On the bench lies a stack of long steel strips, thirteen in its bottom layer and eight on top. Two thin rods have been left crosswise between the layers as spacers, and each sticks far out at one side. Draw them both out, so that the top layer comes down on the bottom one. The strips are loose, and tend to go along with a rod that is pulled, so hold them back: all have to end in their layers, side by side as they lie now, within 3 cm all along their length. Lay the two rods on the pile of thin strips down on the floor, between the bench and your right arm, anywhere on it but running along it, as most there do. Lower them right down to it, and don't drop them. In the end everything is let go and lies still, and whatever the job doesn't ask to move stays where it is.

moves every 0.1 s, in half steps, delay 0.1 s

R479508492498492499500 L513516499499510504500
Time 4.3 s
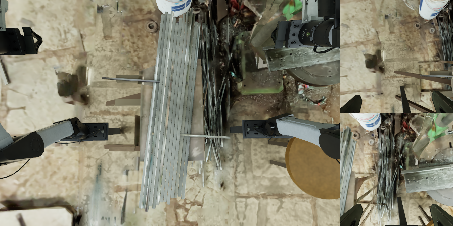C584 R586640321500589546600498504092 L389638317499587549600500501092

R456518485496482499500 L523530498498520506500
R415536469493466496500 L543552496497538512490
R386546461493454496500 L557558491497550516490
R368552453492446493500 L563564489498560520489
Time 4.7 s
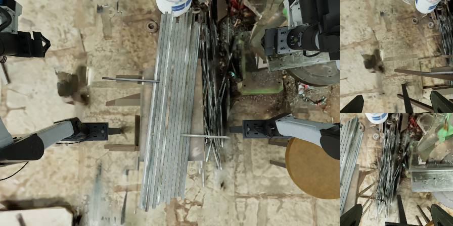C584 R576644318495591542598496519092 L393645318503589546599502490086

R364554450492444493500 L563566489498562520493
R360560451490440493500 L562568489498564522490
R360566451488440490500 L559568490498566522493
R359566449486436490500 L559568490498568522491
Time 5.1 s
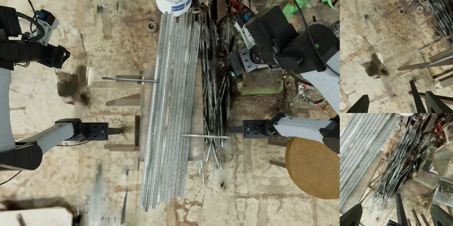C584 R553653309485593534586495550092 L404658317509591541590509458072

R357566446486434492500 L559568490497568524493
R355562446485432494500 L559568490497570524490
R351554446488432497500 L559570492496568522493
R347548452492436500500 L558576494493568523490
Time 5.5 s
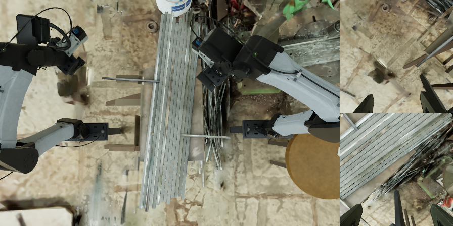C584 R530666300483597519563496577092 L414670316512593535569517430060

R350550457492438500500 L558582494493568523493
R358558467494446500500 L559582492493568523490
R363566477498452501500 L557580491494566521493
R370570483499460502500 L557578491494566521490
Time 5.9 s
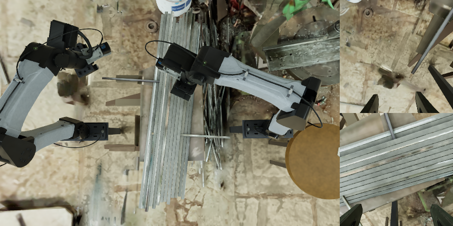C584 R507678294482598509537499593092 L424683316513596526538520410048

R375572487501464502500 L557580491494564521493
R378570490501466502500 L546564491495552517494
R384570491502468501500 L534550491496540513500
R410552493501474502500 L520530495497528510500
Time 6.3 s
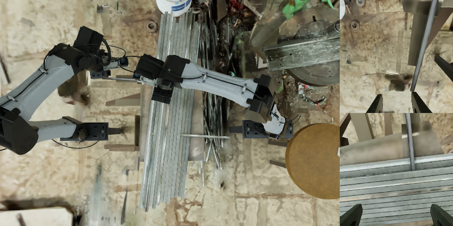C584 R487692293482598505521499598092 L433695315511598519508518402038

R438534492501480502500 L514520496498520506500
R466510494501488502500 L509512496499512504500
R476496495501492504500 L507506498499508502500
R485494496501494504500 L505506497499506502500
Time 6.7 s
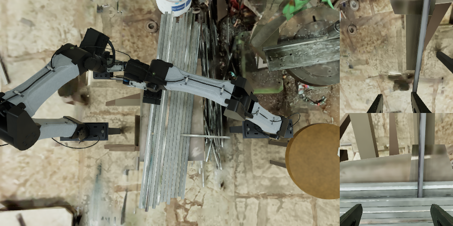C584 R478699292483598504513498599092 L435698314509598517499518402038

R487498494 L505504497
R492500493 L507504498
R492500493 L507504498
R492500493 L504504499
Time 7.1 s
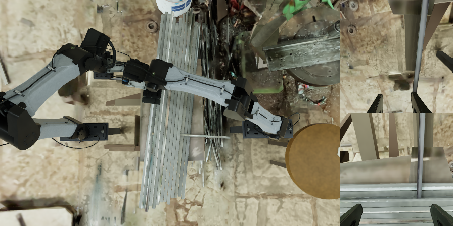C584 R478698292482598504512498599092 L435698314509598517498517402038

R493500496
R497502497
hold
hold
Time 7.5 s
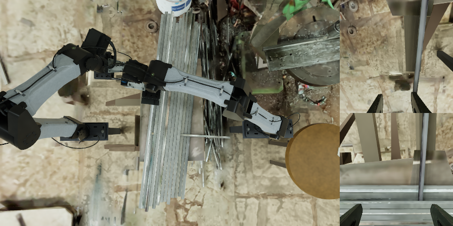C584 R477698291481598504510498599092 L436699314509598517497517402038

hold
R509528492498502493500 L496528486490502505500
R516554482496502486500 L491556472480504511500
R521574477495504482500 L487570465475504514500
R526584476493504479500 L489566468476504512500
R524568482494506484500 L492544479483502508500
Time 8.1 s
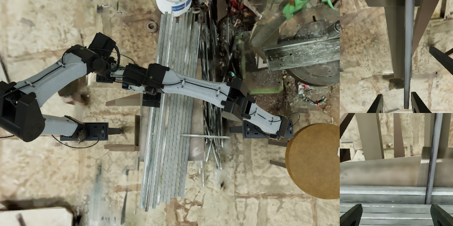C584 R478704289486599502509499600092 L434708310503600506494506400038

R520548489497508489500 L496528486488502505500
R514528496498508493500 L498514491493502502500
R511520497498506493500 L501510496
R509518496499506496500 L501504496
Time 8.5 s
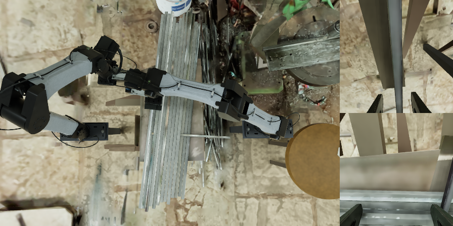C584 R480710287491600500509500600092 L433713308500600499493499400038

R509516498499506496500
R509512498499506496500
R509510498499506496500
R509510498499506496500
